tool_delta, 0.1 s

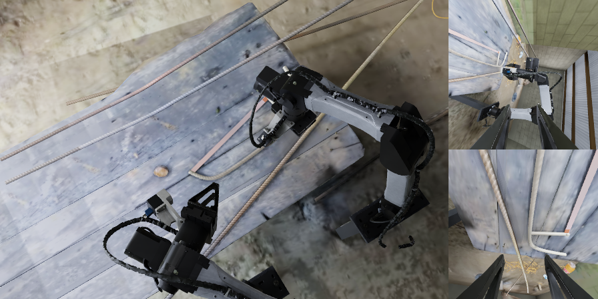R 184 1144 422, 11 99 7, -68 2 74, 60. L -20 934 184, 40 30 87, 3 -95 31, 40. Camera 1253, 0 96 29, 100 0 0

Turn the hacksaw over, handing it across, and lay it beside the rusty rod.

done
